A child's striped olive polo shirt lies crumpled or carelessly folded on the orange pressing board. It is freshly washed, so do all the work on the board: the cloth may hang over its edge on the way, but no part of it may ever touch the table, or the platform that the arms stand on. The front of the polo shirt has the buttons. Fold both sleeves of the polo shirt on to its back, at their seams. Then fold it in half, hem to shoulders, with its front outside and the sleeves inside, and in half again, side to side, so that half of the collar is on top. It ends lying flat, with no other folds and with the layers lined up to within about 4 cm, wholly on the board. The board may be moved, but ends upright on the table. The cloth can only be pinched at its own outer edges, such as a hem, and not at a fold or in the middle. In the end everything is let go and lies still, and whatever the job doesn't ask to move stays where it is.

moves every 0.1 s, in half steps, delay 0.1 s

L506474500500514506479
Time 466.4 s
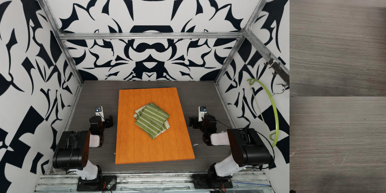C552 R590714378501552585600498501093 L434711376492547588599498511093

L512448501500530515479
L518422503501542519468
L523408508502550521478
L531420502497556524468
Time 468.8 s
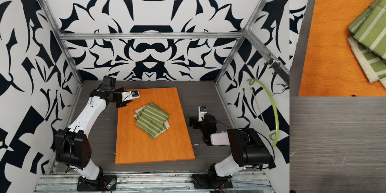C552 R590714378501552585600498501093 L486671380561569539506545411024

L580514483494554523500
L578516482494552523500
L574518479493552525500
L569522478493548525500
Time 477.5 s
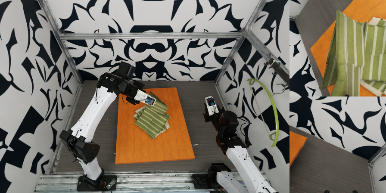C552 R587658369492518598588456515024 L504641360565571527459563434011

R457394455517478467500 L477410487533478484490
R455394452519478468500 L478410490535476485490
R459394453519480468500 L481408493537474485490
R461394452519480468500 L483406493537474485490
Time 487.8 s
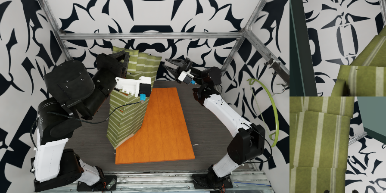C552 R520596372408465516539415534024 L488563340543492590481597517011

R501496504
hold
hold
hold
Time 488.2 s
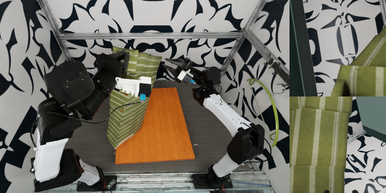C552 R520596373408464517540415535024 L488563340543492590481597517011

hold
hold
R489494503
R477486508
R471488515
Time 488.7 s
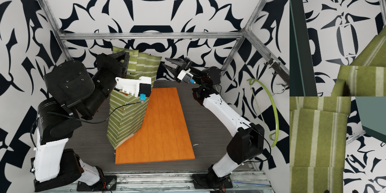C552 R519594373409463516540415535024 L488563340543492590481597517011

R472498519
R483508518
R484512519499504498500
R485508517
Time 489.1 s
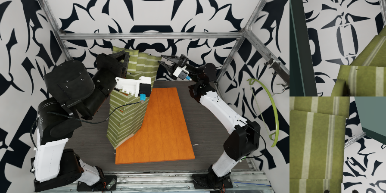C552 R515593375409463516540416536024 L488563340543492590481597517011

R489504511
R490506512
R490506512
R489504511501504496491
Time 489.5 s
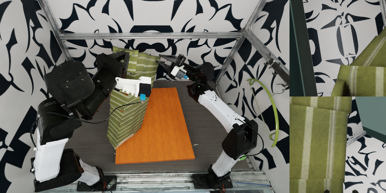C552 R513593376409463517541416536024 L488563340543492590481597517011

R486506513501502496491
R487506511501502496493
R489508511
R493510509501502498485
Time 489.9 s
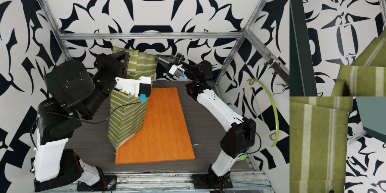C552 R511593377409463517540416536014 L488563340543492590481597517011

R496508507501502498486
R499506504502502499489
R499504504502502499489
R499504504502502499489
R499504504
R499504502
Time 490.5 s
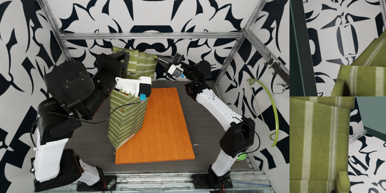C552 R511594378409463517541416536012 L488563340543492590481597517011

hold
hold
hold
R515484492512506493490 L496512493502498494490
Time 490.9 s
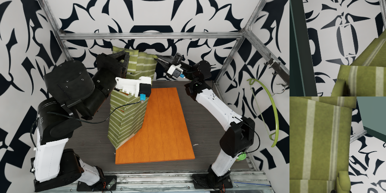C552 R511594378409463517540415534012 L488563340543492590481597517011

R529464485527512487490 L494526486503496490490
R542446474538516482490 L487530478507494483490
R555428459548518478490 L478510475513492475490
R560426442548520476490 L477502479514490471490
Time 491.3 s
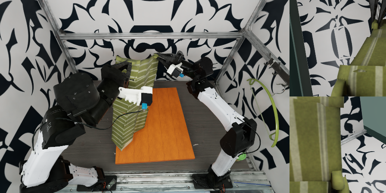C552 R514590379408468520536409521012 L488572337542493590482597516011

R556430433549522474490 L481500484514490471490
R551442429545526471490 L489504489514492471490
R547454434542528470490 L493508490514492473490
R544462438535532470490 L495504488513494475490
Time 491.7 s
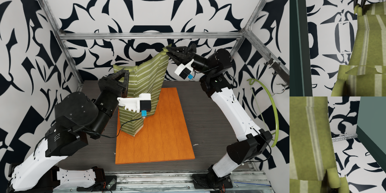C552 R521579370407473525526404495012 L487577335538483591493598521011

R544466440530534473490 L494498486513494477490
R542468439525538476490 L490490485510494478490
R539468434521538477490 L490486485509496482490
R537468434518540480490 L490484485506496485490
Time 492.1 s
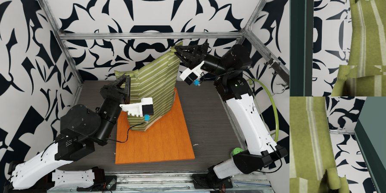C552 R527573362410480538512403478012 L487578333534475590504597525011

R536466429516540481490 L492488485505496489490
R536474431511540482490 L496492484502498492490
R536478431506542485490 L496496484
R534486431501542490490 L497494481498500499490
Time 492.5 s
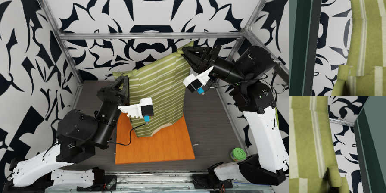C552 R530567350416484551500404471012 L486575330532471590511596527011

R531492432496542493490 L498494477495502503490
R535492433493544496490 L496492476492502506490
R540490438492546498490 L494486476492502506490
R544490448494548500490 L493486479492500508490
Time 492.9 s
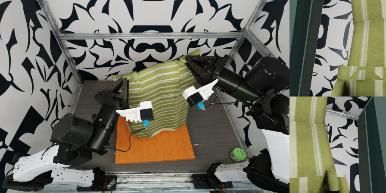C552 R529566335422489562493404474012 L486573325534472590516596524011

R550492462494548500490 L499496483492500512490
R552492477495546503490 L498500485494500513490
R551488497497538503490 L505506491496500515490
R543488502499534504490 L507506491498500516490
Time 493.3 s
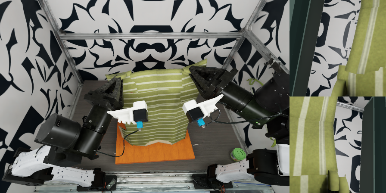C552 R532566326432493573487403478012 L483571322535474590518596520011

R534486497498528506490 L506504493498500514490
R525486484500520506490 L508502492498500514490
R524484488500518508490 L508502492498500514490
R525482490500516508490 L510502493500500515490
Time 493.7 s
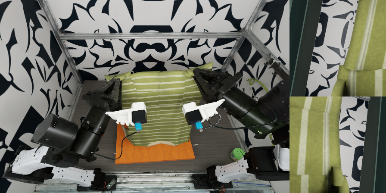C552 R534566324439494579483403480012 L483570321535476591518597518011

R524480490499516510490 L510504493500500515490
R522480489499514510490 L510504493500500515490
R521482491499512510490 L510504493500502515490
R521480500499508512490 L510504493503500513490
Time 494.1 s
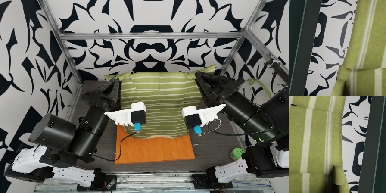C552 R534566322444495583480404481012 L482570321536478591518597517011

R520478503501506513490 L512506495503500513490
R516478502501502513490 L512504495503500513490
R513482499501500513490 L512504495503500513490
R511482499501498513490 L509504496503500511490
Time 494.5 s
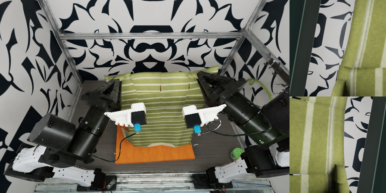C552 R536566322447495585480404482012 L483570320537479591515597517011

R509484498501498513490 L507504498502500509490
R507488498500498508490 L502502499
R502492499
hold
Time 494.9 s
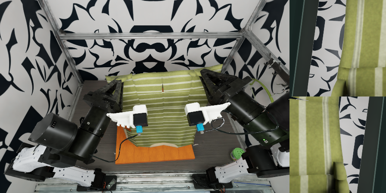C552 R537564322447492585485403482012 L484571320538480590511598517011

hold
R496502499
R494502498
R496502499
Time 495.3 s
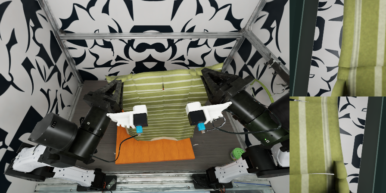C552 R537563322447492585486403482012 L484571320538480590511598517011

hold
hold
hold
hold
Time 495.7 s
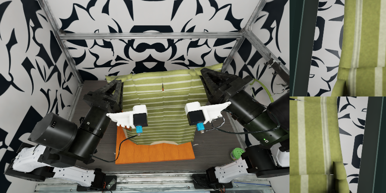C552 R537563322447492585486403482012 L484571320538480590511598517011

hold
hold
hold
hold
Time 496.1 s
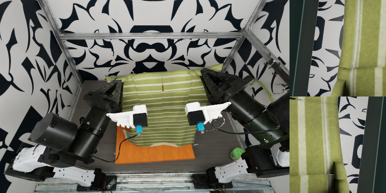C552 R537563322447492585485403482012 L484571320538480590511598517011

hold
hold
hold
hold
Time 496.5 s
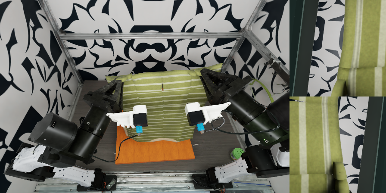C552 R537564322447493584485403482012 L484571320538480590511598517011

hold
hold
hold
hold
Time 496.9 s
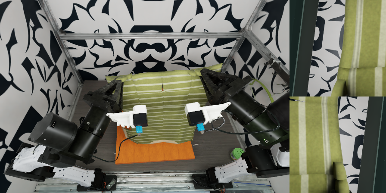C552 R537564322447493584485403482012 L484570320538480590511598517011

hold
hold
hold
hold
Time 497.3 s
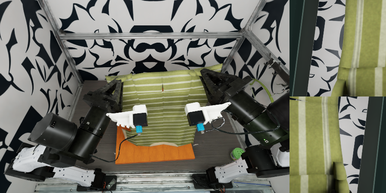C552 R537564322447493584485403482012 L484570320538480590511598517011

hold
hold
hold
hold
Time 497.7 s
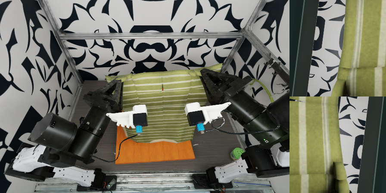C552 R537564322447493584485403482012 L484570320538480590511598517011

hold
hold
hold
hold
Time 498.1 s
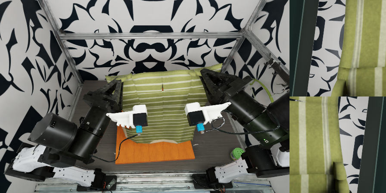C552 R537564322447493584485403482012 L484570320538480590511598517011

hold
hold
hold
hold
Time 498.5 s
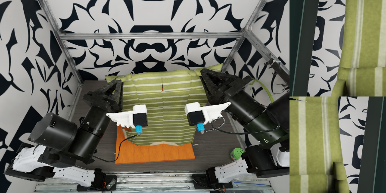C552 R537564322447493584485403482012 L484570320538480590511598517011

hold
hold
hold
hold
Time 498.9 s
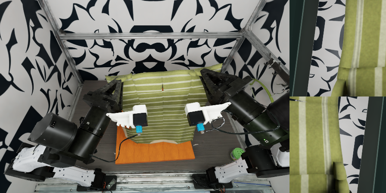C552 R537564322447493584485403482012 L484570320538480590511598517011

hold
hold
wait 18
R498500520 L500500521
R499500541502500501490 L499500541
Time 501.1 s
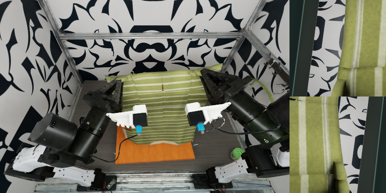C552 R537563322446492584486403482012 L484570320538479590512598517011

R497502557 L501504556501500502490
R486506558503494497490 L513512558502504507490
R486508556503494497490 L514520560500506506490
R484506556502492499490 L514516560498506506490
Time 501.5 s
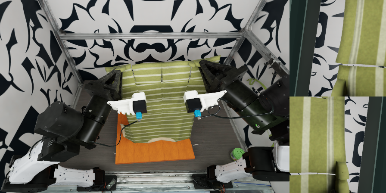C552 R539563333449491586486403481012 L483569331535477591511597521011

R481506555502490499490 L513514558499508504490
R478502556502490501490 L509508557499508502490
R475502560502490501490 L507506556500506500490
R475500560501490502490 L507504558
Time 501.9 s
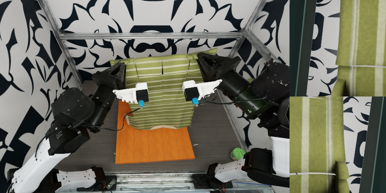C552 R538565343448492585484403481012 L484571341536477590510597521011

R481494561503492503490 L508504560500506500490
R484488558507492506490 L506504562502504501490
R486486558507492506490 L506502562
R486486558507492506490 L506498562505504497490
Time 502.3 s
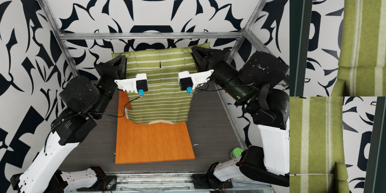C552 R538565353448492585483403480012 L484573351537478590508598520011

R485488562507494506490 L502492561505502495490
R486490565507494504490 L499488562507502496490
R489490561507494504490 L498486560507502496490
R492488560507496506490 L495486557505500495490
